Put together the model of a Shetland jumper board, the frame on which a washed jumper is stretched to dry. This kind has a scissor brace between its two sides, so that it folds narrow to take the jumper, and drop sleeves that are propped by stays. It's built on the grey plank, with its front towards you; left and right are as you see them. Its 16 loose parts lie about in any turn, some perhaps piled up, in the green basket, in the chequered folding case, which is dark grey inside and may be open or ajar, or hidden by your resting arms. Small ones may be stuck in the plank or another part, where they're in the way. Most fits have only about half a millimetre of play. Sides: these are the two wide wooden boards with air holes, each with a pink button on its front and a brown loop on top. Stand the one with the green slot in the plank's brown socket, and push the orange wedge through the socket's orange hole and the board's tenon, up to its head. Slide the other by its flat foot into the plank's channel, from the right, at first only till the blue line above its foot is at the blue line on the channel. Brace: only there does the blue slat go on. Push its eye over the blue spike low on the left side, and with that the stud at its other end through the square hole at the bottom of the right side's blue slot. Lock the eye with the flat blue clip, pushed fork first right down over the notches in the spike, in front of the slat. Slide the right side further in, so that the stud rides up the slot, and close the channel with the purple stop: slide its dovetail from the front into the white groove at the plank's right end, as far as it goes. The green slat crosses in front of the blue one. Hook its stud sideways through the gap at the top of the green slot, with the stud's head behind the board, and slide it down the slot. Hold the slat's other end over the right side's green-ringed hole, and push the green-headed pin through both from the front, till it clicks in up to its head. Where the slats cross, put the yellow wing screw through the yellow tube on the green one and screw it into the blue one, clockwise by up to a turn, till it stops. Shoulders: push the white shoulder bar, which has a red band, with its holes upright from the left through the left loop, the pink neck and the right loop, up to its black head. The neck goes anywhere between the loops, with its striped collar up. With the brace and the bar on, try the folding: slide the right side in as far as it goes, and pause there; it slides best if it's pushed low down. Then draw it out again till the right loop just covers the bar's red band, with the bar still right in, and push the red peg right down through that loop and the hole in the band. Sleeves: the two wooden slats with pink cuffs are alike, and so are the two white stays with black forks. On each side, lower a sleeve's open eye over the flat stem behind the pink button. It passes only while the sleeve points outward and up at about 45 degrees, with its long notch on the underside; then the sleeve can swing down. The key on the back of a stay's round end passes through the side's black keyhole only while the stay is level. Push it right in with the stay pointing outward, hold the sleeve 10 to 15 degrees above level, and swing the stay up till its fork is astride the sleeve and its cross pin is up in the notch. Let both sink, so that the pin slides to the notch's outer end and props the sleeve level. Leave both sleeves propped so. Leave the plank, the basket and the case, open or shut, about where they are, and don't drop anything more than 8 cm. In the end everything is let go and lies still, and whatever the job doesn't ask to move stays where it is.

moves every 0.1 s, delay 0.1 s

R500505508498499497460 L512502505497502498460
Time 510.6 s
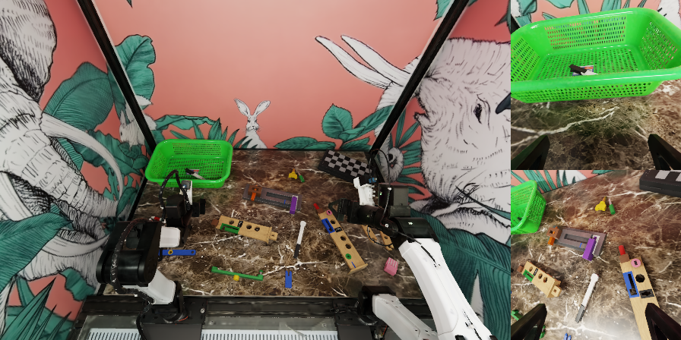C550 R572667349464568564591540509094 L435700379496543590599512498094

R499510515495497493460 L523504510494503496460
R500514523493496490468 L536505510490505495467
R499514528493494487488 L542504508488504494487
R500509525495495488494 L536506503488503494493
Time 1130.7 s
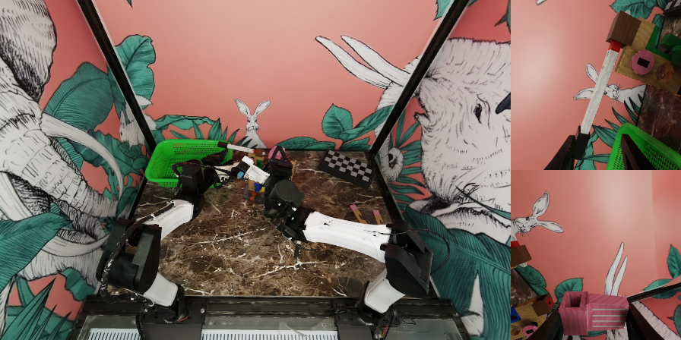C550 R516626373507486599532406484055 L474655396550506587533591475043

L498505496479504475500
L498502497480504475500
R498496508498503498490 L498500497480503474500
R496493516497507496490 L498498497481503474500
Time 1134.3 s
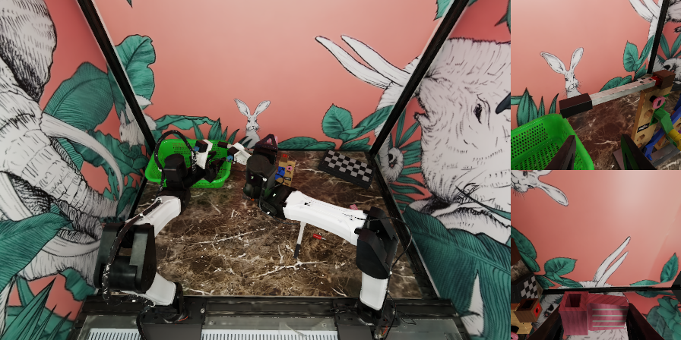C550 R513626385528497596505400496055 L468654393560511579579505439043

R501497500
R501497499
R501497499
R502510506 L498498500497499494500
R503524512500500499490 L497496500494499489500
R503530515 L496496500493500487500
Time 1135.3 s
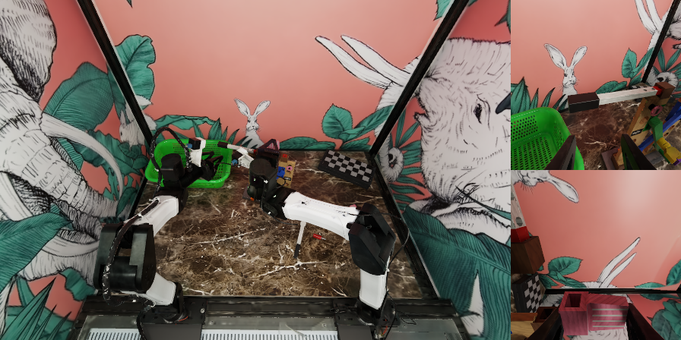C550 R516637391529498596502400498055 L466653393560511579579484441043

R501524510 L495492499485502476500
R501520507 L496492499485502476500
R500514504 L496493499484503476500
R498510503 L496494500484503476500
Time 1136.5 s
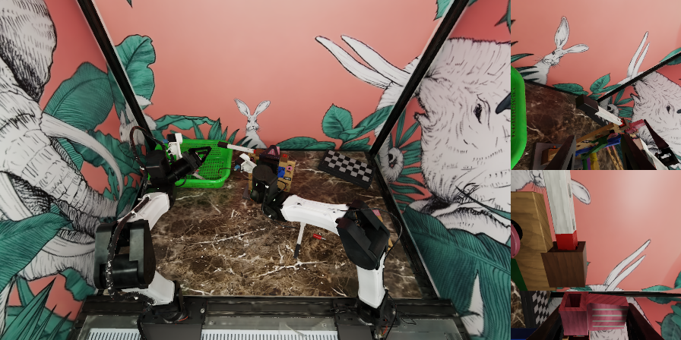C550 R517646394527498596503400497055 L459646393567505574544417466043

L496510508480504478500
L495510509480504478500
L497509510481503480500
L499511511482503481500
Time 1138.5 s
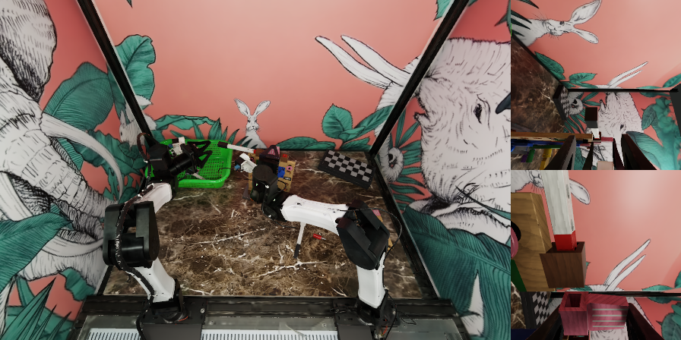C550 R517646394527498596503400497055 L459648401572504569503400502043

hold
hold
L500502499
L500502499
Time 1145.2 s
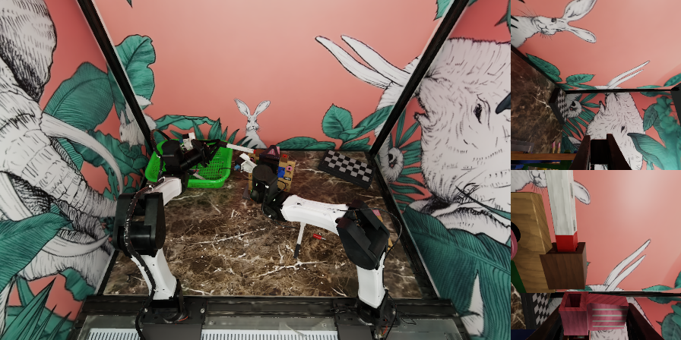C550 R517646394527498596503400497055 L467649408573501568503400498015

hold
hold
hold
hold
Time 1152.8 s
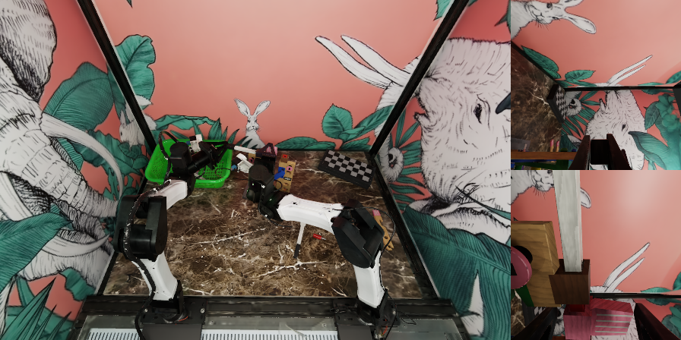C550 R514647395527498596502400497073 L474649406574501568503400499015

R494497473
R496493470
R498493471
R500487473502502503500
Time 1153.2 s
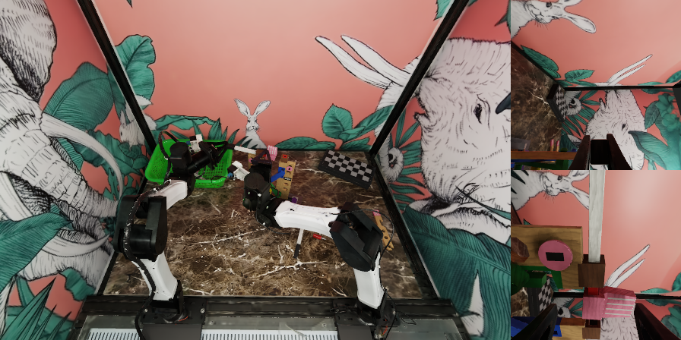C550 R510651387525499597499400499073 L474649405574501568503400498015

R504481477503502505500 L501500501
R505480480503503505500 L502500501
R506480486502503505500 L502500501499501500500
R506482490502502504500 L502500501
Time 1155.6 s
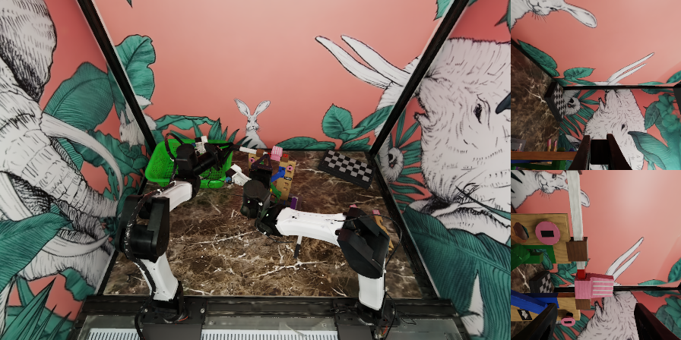C550 R511646381527497596503400496073 L479649405574501568502400499016

R500502501 L507499497
R500502501 L506499497
R500502500 L506499498
R500502500 L506499498
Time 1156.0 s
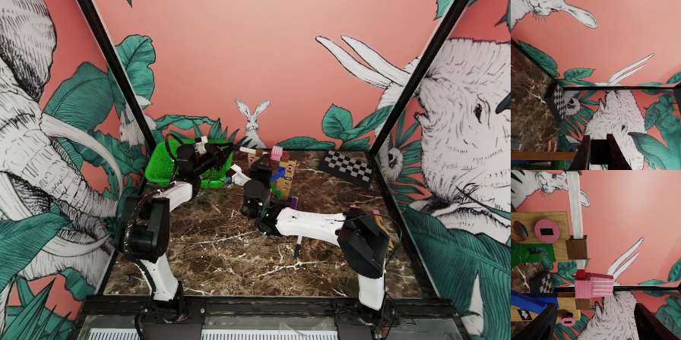C550 R511645381527497596503400496073 L479649404573501568502400500016

R500502501 L505499498
R499502500 L505499498
R499502500 L505499498
R500502500 L497499500
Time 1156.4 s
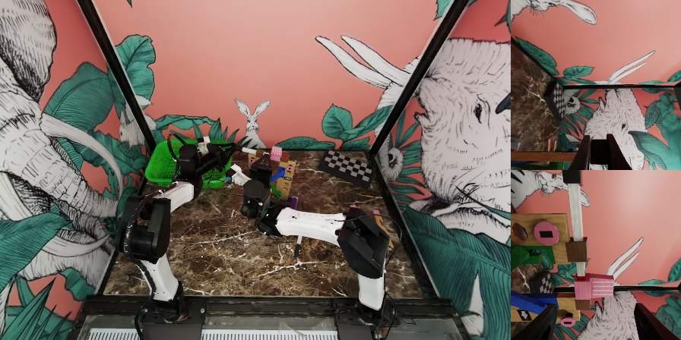C550 R511645381527497596503400496073 L483649403574501567502400500016

L492499502
L492499502
L494499501
L495499501
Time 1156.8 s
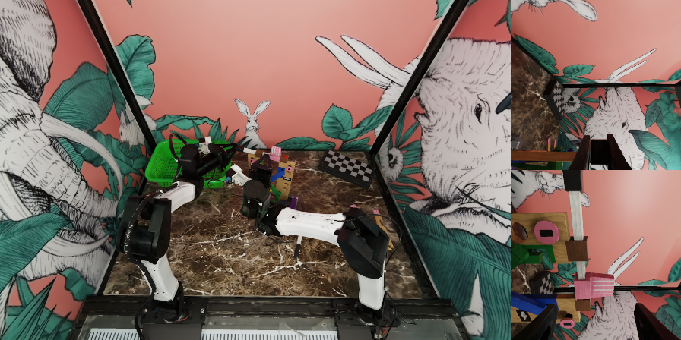C550 R510646381527497596503400496073 L483649403574501567502400499016

L496499501
L496499501
L497500502
L498500502
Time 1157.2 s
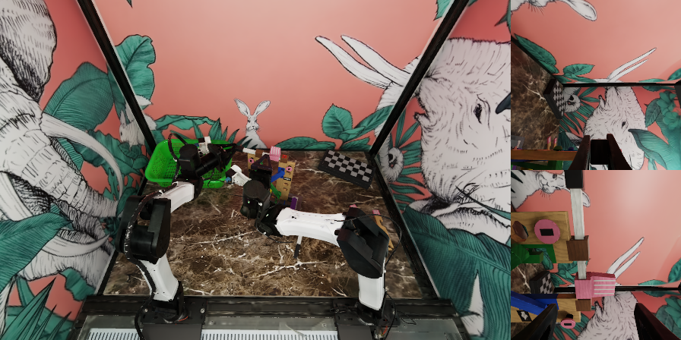C550 R510646381527497596503400496073 L482649403575501566502400499016

L499499502
L499499502
L497500501
L495500501
L495500502
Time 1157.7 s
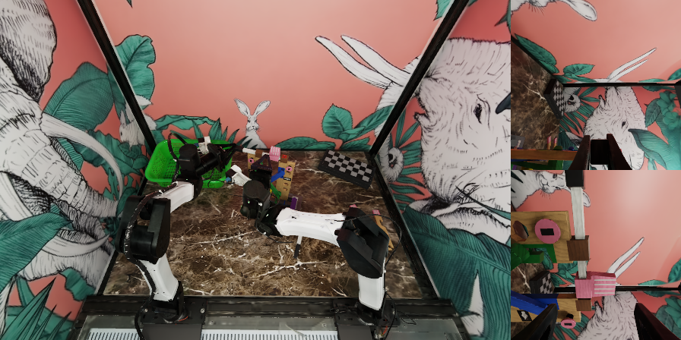C550 R511646381527497596503400496073 L482649403575501566502400500015

L496500503
L496500503
L496500504
L496500504
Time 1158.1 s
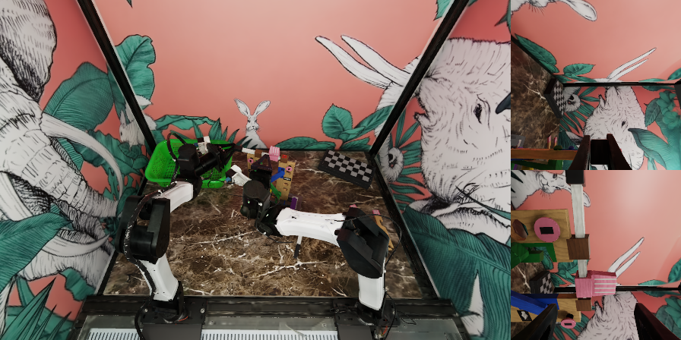C550 R511646381527497596503400497073 L481649403575501566502400500015

L496500504
L496500504
L496500504
L496500504
L496500504
L497500504
L497500504
L497500504
L497500504
L497500503
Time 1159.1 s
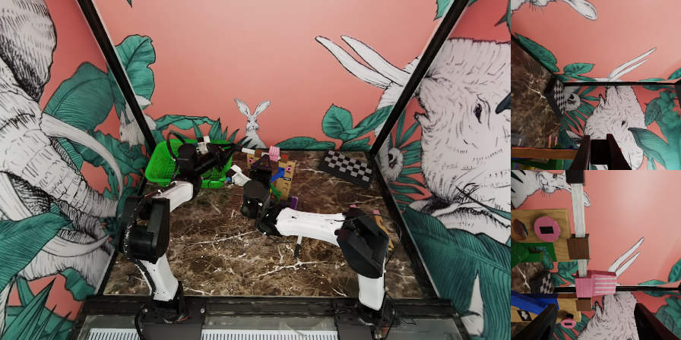C550 R511646381527497596503400497073 L481649403576502565502400500015

L498500502
L498500502
L498500502
L498500502
L498500502
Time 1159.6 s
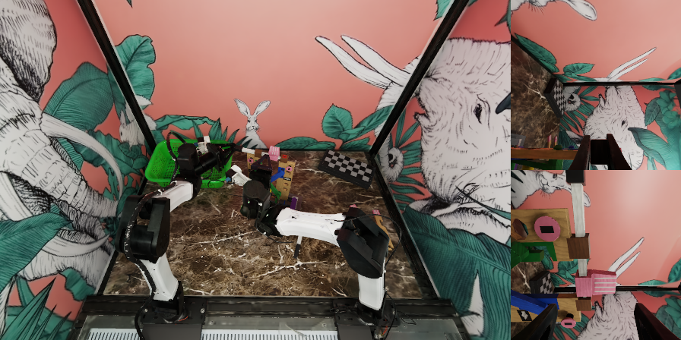C550 R511646381527497596503400497073 L481649403576501565502400500015

L498500501
L498500501
L498500501
L498500501
L498500501
L498500501
L497500501
L496500501500500500500
L496500501
L496500502
L496500502
L496500503
L496500502
L496500502
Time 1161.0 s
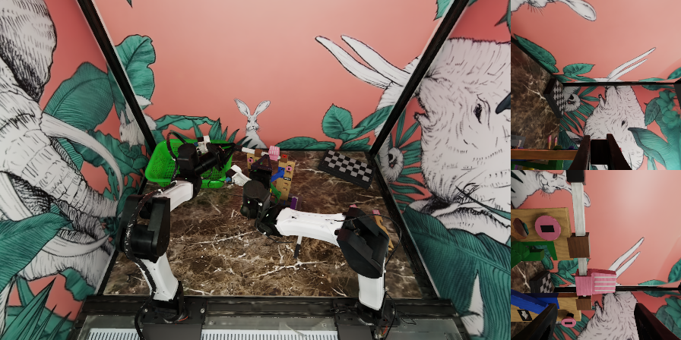C550 R511646381527497596503400497073 L481649404576501565502400499015

L496500501
L496500501
L496500501
L496500501
L496500501
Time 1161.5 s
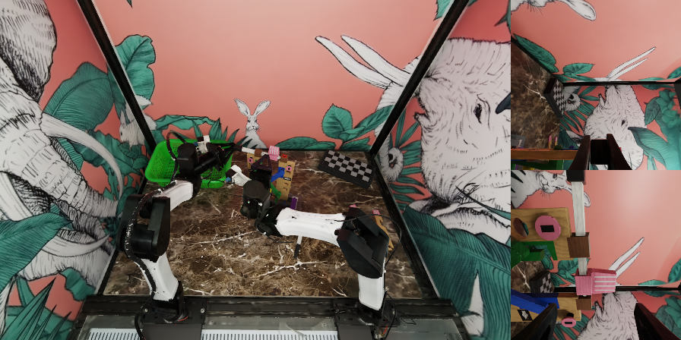C550 R511646381527497596503400497073 L481649404576501565502400499015

L496500501
L496500501
L496500501
L496500502
L496500502
L496500502
L496500501
L496500501
L496500501
L496500501500500500500
L496500501
L497500501500499500500
L497500501
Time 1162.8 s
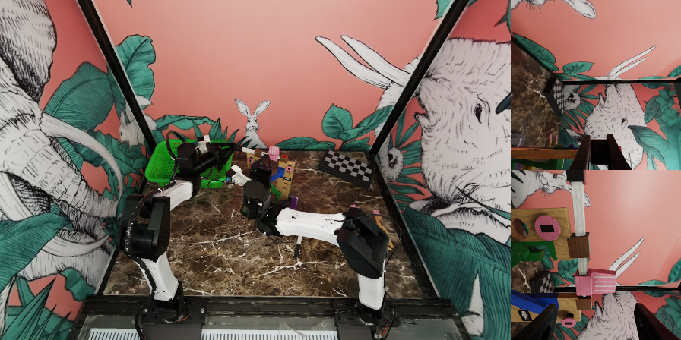C550 R511646381527497596503400497073 L481649404577501564502400499015

L497500501
L497500501
L497500501
L497500501
L497500501
L497500501
L497500501
L497500501
L497500501
L497500501
L497500501
L497500501
L495501502
L493501502
L492501503
L491501503
L493501503
L495501503
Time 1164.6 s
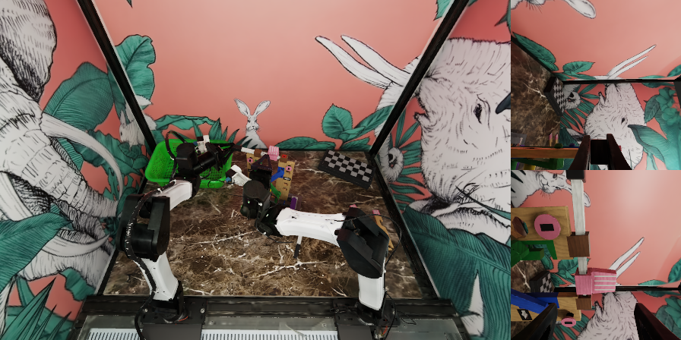C550 R511646381527497596503400497073 L480649403577501563502400499015

L496501503
L496501503
L496501503
L496501503
L496501503
L496501503
L496501503
L496501503
L496501503
L496501503
L496501503
L496501503
L496501503
L495500502
L494500502500500500500
L495500502
L496501502500499500500
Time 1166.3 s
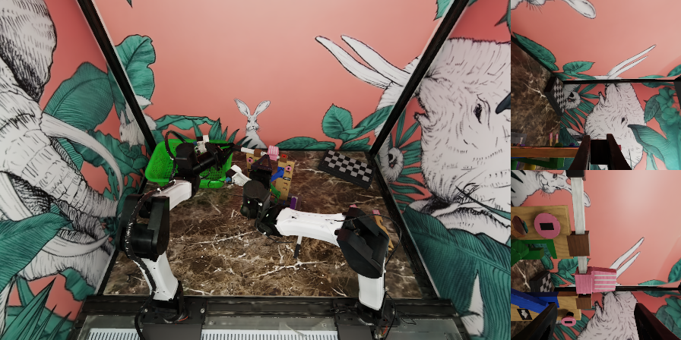C550 R511646381527497596503400497073 L480649403578501563502400499015

L496501502
L496501502
L496501502
L496501502
L496501502
L496501502
L496501502
L496501502
L496501502
L496501502
L496501502
L496501502
L496501502
L494500502
L493500502500499500500
L494500502
L496501503
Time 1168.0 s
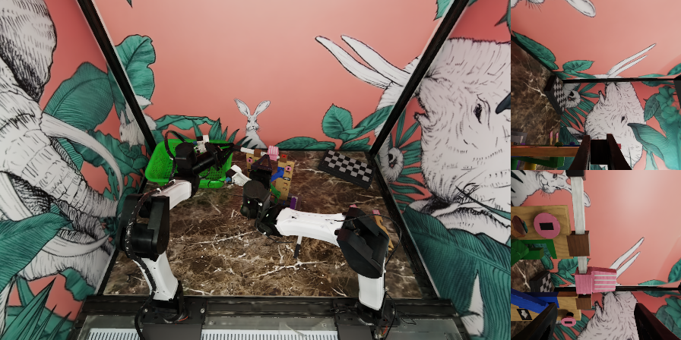C550 R511646381527497596503400497073 L480649403578501562502400498015

L496501503
L496501503
L496501503
L496501503
L496501503
L496501503
L496501503
L496501503
L496501503
L496501503
L496501503
L496501503
L496501503
L498501503499499500500
L500501502
L501502503
L501502503499500499500
L504502502
L507501500
L508501498
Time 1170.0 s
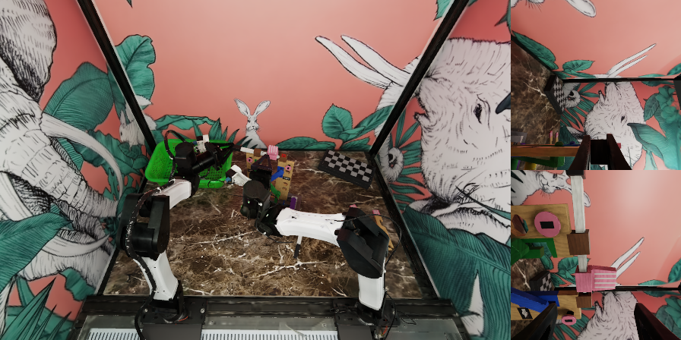C550 R511646381527497596503400497073 L480649404578501562502400499015

L507501499
L507501499
L507501499
L507501498
L507501499
L507501499
L507501498
L506501498
L506501497
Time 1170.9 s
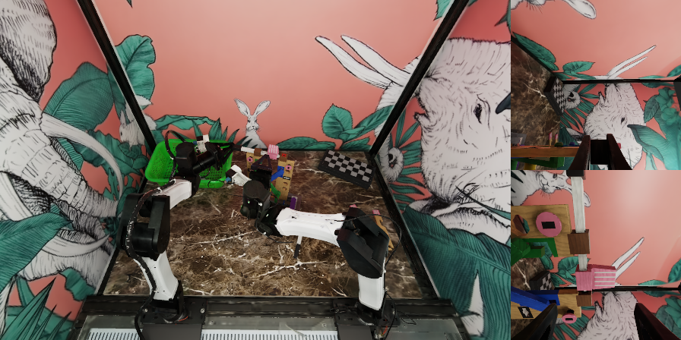C550 R511646381527497596503400497073 L480649404577501563502400499015

L505501497
L505501497
L504501497
L504501497
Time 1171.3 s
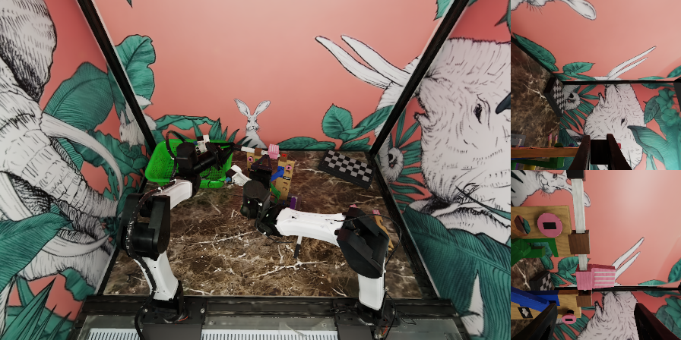C550 R511646381527497596503400497073 L480649404577501564502400499015

L504501497
L503501497
L503501497
L503501497
L503501497
L502501498
L501501498
L501500498
L502501498
L502501498
L501501498
hold
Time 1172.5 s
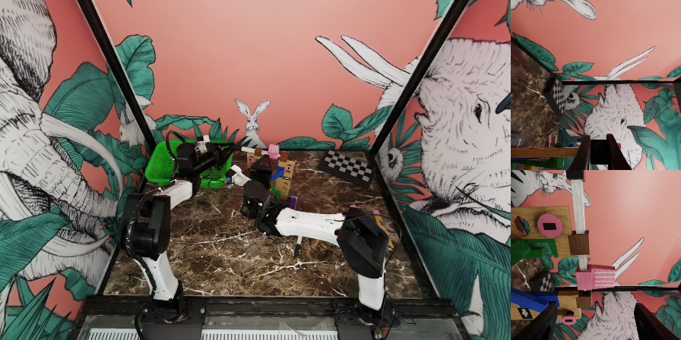C550 R511646381527497596503400497073 L481649404577500564501400499016

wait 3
L498500500
L495500501500499500500
L495499501
L493500502
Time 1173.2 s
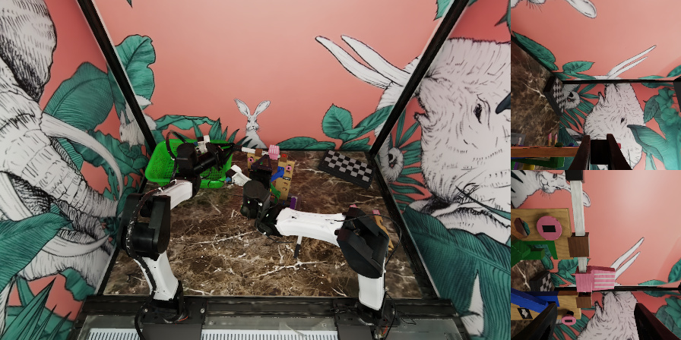C550 R511646381527497596503400497073 L481650404577501563501400499016

L492500503
L490500503
L490500503
L491500503
L491500503
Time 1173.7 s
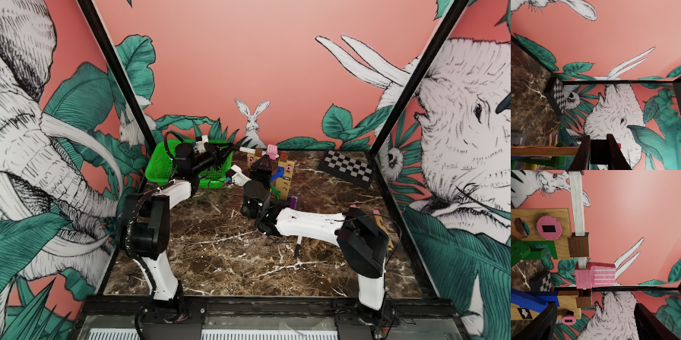C550 R511646381527497596503400497073 L479650404577501564501400499016

L493500503
L495500503
L497500503
L497500503
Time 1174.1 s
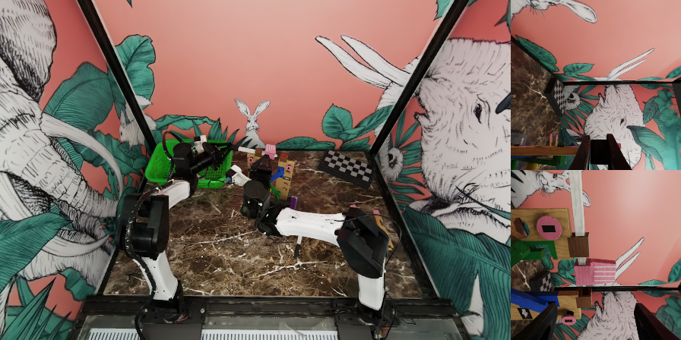C550 R511646381527497596503400497073 L477649404577501564501400499016

L497500503
L498500503
L499500502
L500499502
L500499502
L500499502
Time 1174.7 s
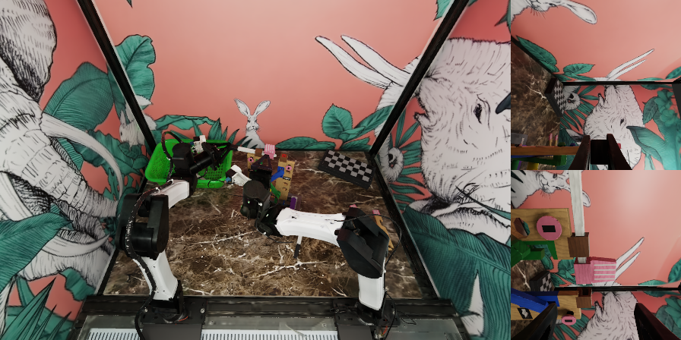C550 R511646381527497596503400497073 L477650405577501564501400499016

hold
hold
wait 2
R498497490500500501495
R495494480501500502495
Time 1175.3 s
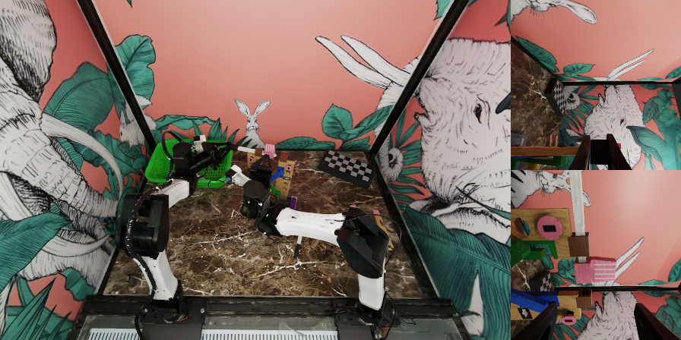C550 R510646381527497596503400497072 L477650405577500564501400499016

R497484474503499504495
R502472472504499507495
R515453479507499511495
R525438486510500515495
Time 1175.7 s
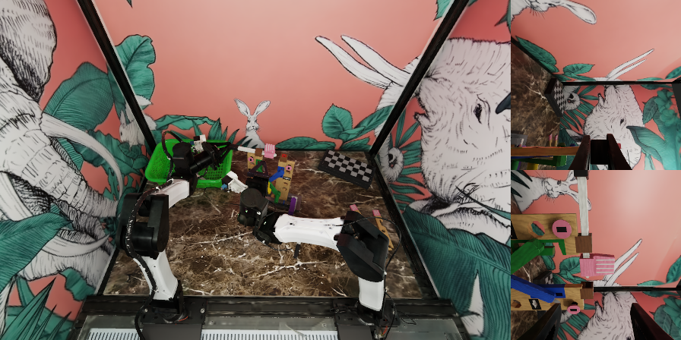C550 R508645374525497597504400496065 L477649405577500564501400499016

R534429491512499516495
R537428494514499516495
R540429497515498514495
R542429501516498513495
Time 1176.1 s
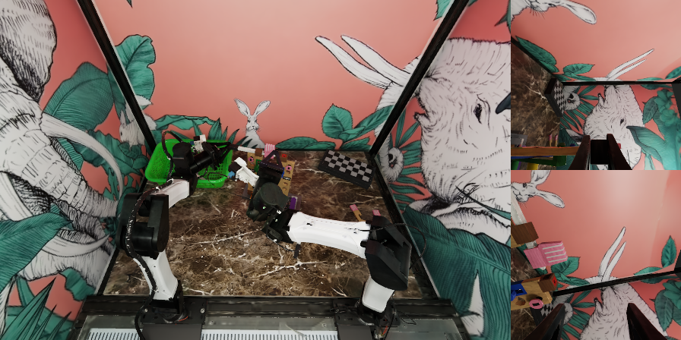C550 R516626371527490596520403485058 L477649405577500564501400499016

R544430500517497510495
R544430499518497509495
R545431496519496507495
R545432494519497505495
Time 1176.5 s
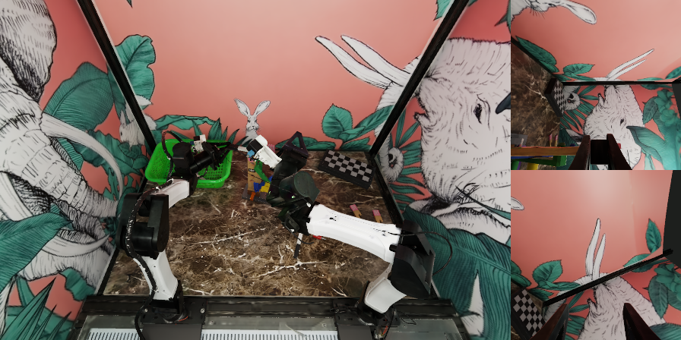C550 R530607372530480593532410470050 L477649405577500564501400499016

R546432492519497503495
R545433489520497502495
R546433487520498500495
R546432484521498498495
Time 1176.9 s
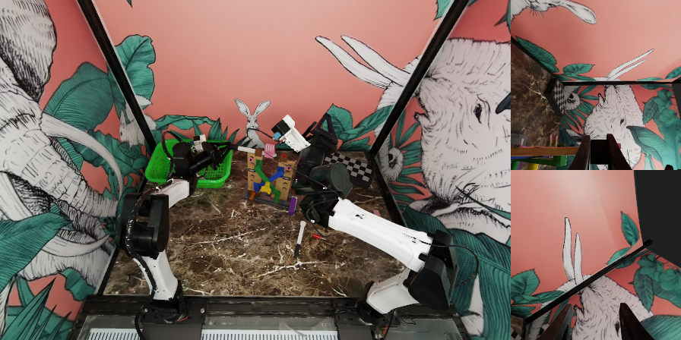C550 R546590370532466589537418455043 L477649405577500564501400499016

R546431481521497496495
R546431478521497494495
R545432476520495491495
R543434475519494488495
